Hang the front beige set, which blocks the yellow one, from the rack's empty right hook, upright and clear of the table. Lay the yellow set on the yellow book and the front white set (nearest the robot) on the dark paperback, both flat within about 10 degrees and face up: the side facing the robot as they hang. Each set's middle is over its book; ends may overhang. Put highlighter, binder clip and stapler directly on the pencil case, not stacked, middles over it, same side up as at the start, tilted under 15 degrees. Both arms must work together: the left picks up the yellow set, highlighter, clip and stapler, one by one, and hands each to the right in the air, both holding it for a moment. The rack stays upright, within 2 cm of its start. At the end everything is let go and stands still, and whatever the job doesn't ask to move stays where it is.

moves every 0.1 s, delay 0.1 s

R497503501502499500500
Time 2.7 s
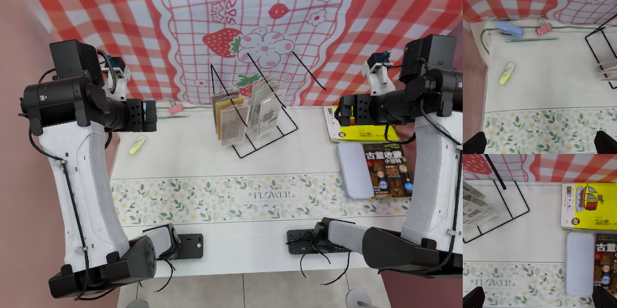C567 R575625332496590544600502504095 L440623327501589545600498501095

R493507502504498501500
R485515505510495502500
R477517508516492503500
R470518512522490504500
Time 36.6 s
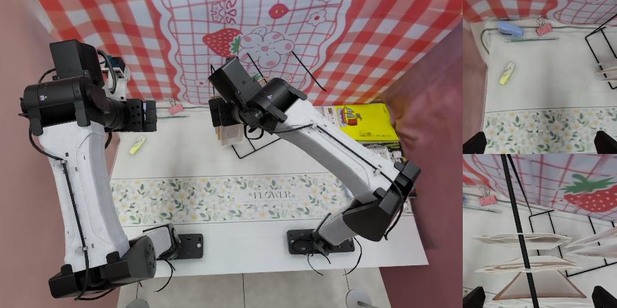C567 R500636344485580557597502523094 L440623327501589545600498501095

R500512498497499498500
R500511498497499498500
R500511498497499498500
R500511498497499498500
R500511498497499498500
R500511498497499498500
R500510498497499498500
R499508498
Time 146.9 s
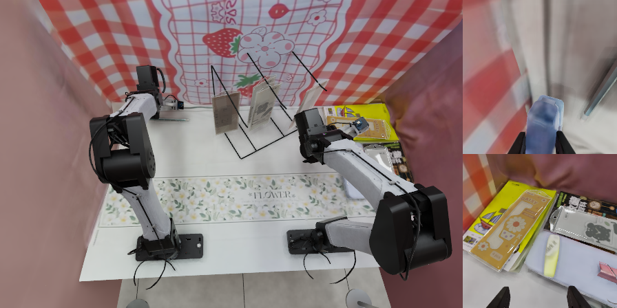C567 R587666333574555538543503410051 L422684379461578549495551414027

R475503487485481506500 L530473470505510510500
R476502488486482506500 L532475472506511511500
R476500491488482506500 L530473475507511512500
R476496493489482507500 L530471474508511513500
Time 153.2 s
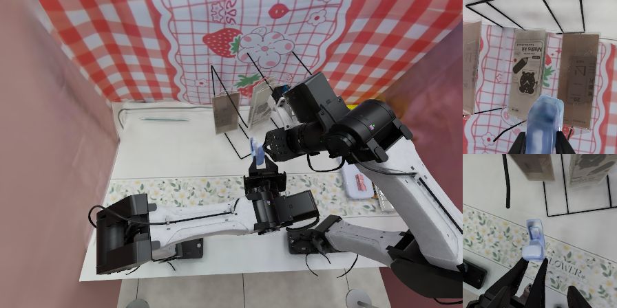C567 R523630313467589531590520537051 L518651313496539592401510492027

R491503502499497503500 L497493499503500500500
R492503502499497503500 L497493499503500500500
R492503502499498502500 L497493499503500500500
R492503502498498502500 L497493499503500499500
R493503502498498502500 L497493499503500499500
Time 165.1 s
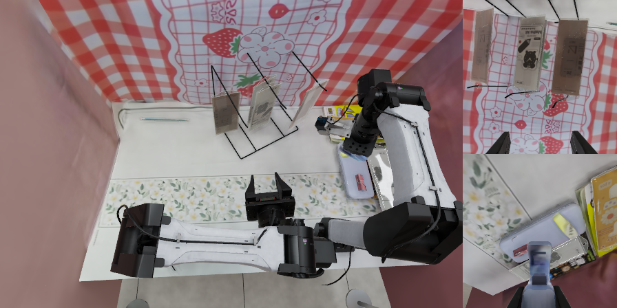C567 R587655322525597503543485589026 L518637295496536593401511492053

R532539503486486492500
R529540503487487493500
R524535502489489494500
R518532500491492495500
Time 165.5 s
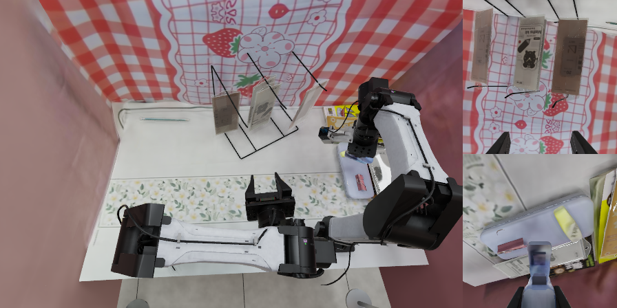C567 R596666323532595496533493594026 L518637295496536593401510492053

R513529499494494497500
R510527496494495498500
R508525495495496498500
R506522495495497499500
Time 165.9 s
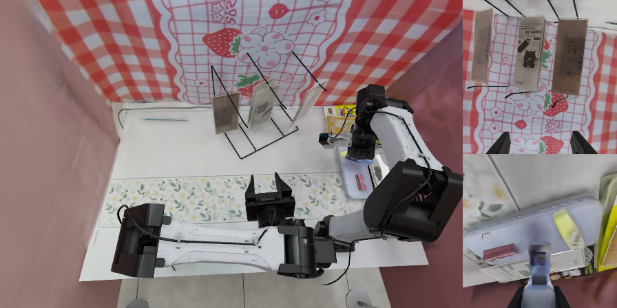C567 R600673325535594495528494596026 L518637295496536593401510492053

R505520494495498499500
R505518493495499499500
R504518492495499499500
R503515491494499500500
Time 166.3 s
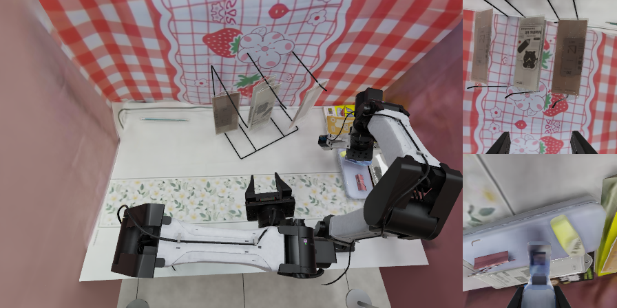C567 R601677325535593496527493596026 L518637295496536593401510492053

R503515491494499500500
R503516491494499500500
R502516490494498500500
R501514489493498500500
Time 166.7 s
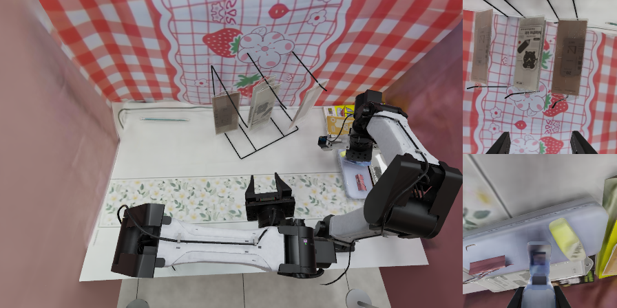C567 R601679326536593497527493596026 L518637295496536593401510492053

R501511490493499500500
R501509490494499500500
R501509490494499500500
R501508489494499500500
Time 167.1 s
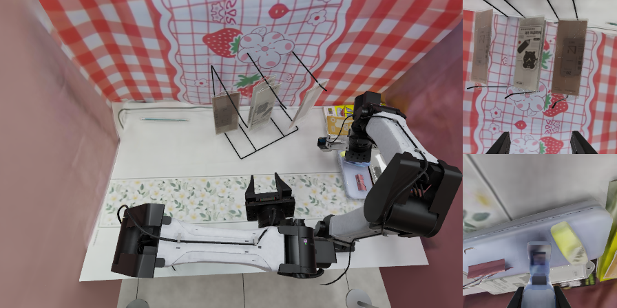C567 R601680326536593497527493596026 L518637295496536593401510492053

R501508489494499500500
R501508489494499500500
R501508489493499500500
R500508488493499500500
R500508488493499500500
R500508488493499500500
R500508488493499500500
R500508488493499500500
R500507489494499500500
R500505491495499501500
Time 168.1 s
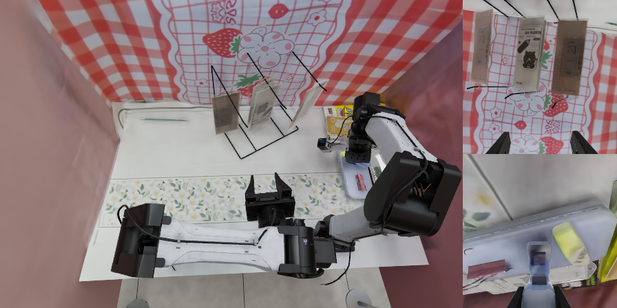C567 R602681325536593495527495596026 L518637295496536593401510492053

R500502494497500501500
R500501496
R499501496
R499501496
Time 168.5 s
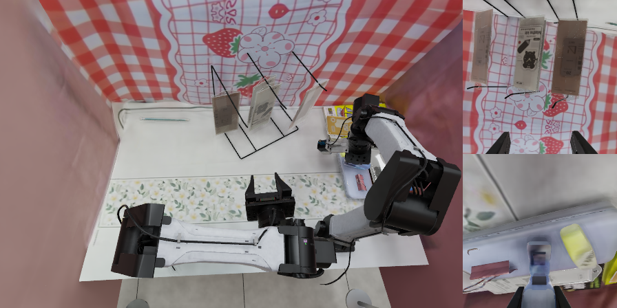C567 R602682324536593493526497596026 L518637295496536593401510492053

R499501496
R499501496
R499501496
R499501497
R499501498
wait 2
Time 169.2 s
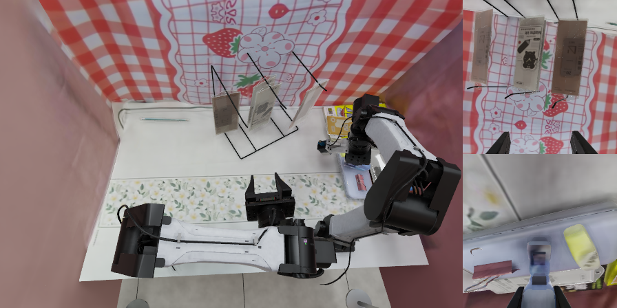C567 R602682323536593492527498596026 L518637295496536593401510492053

hold
hold
R500500500500500500526
R500500500500500500526
R500500500500500500517
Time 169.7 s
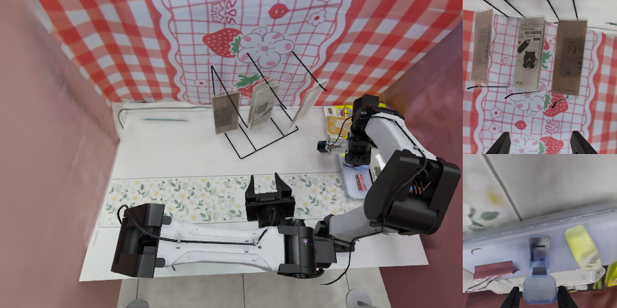C567 R602682323536593492527498596042 L518637295496536593401510492053

hold
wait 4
R500498500
R499496500
R497485501
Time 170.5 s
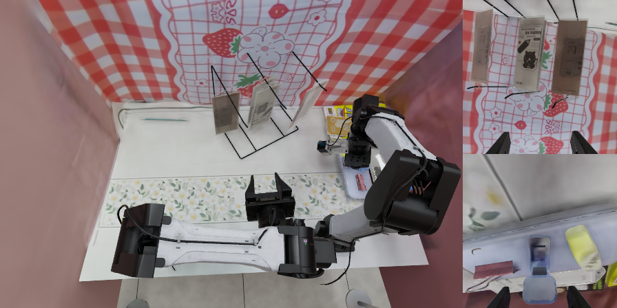C567 R602682323536593492527499596051 L518637295496536593401510492053

R496474502
R494461504
R493453505
R492458502
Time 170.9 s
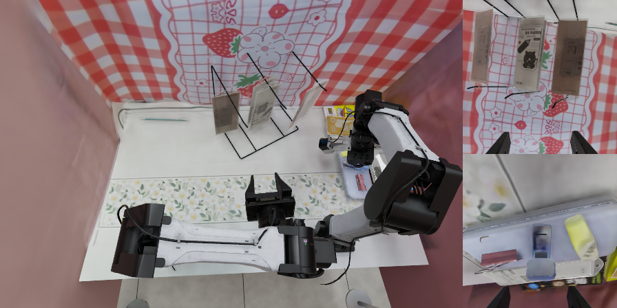C567 R601677323535593490526500596051 L518637295496536593401510492053

R492466499
R494479496
R496486497
R497489499
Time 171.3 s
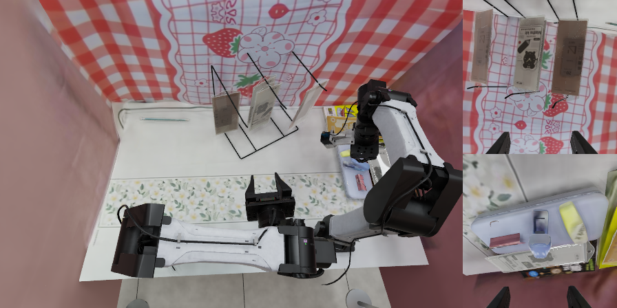C567 R600669323535593489526501596051 L518637295496536593401510492053

R498489502504500499500
R499489504504500499500
R499489504505500499500
R499489504505500499500
R499489505505500499500
R499489505505500499500
R499489505505500499500
R499490504505500499500
R499489504505500499500
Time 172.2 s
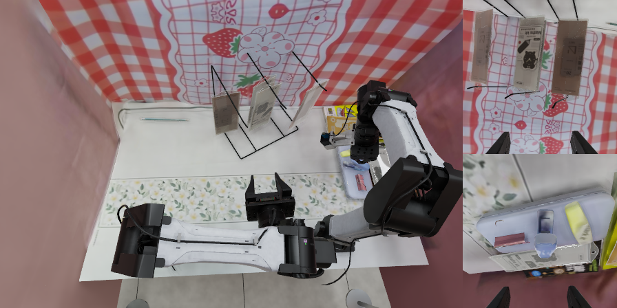C567 R599669322535593488526503596051 L518637295496536593401510492053

R499490504504500499500
R499492504503500499500
R499494504503500499500
R499494504503500499500
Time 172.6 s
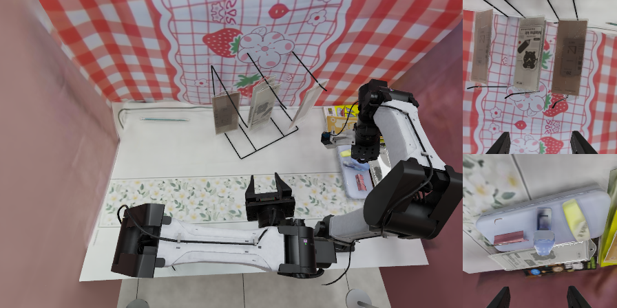C567 R599668323535593489526501596051 L518637295496536593401510492054

R499494504503500499500
R499494504503500499500
R499494504503500499500
R499494503503500499500
R500495503
R500496502
R500497502
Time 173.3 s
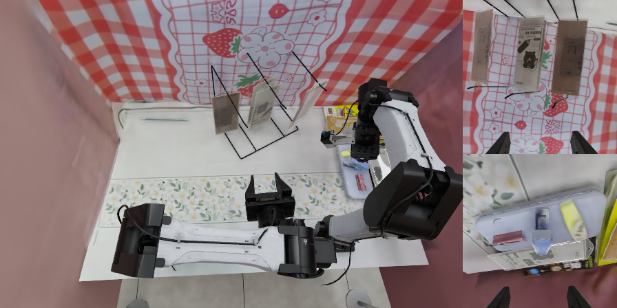C567 R599667323535593491526500597051 L518637295496536593401510492054

R500497502
R501497502
R501497502
R501498501
R501498501
R501498501
R501498501
R500498501
R500498501
R500498501
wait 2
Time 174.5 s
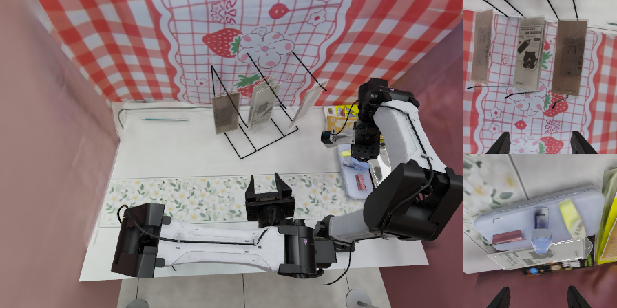C567 R599667323535593491526499597051 L518637295496536593401510492054

hold
hold
hold
hold
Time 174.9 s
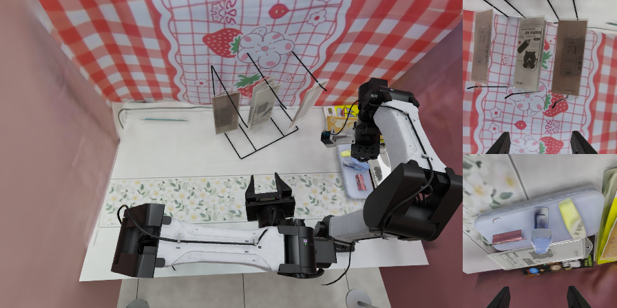C567 R599667323536593491526499596051 L518637295496536593401510492054

hold
hold
hold
hold
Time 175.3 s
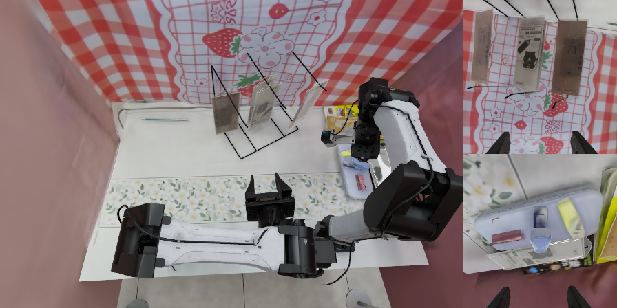C567 R599667323536593492526499596051 L518637295496536593401510492054

hold
hold
hold
hold
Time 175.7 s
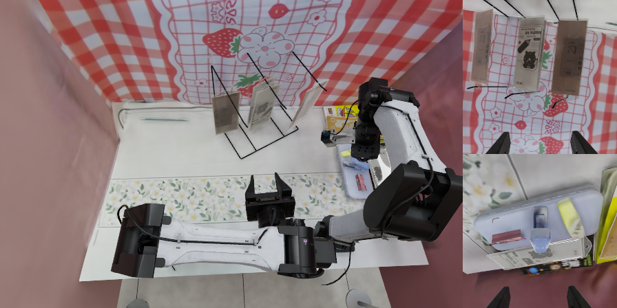C567 R599667323536593492526499596051 L518637295496536593401510492054

done
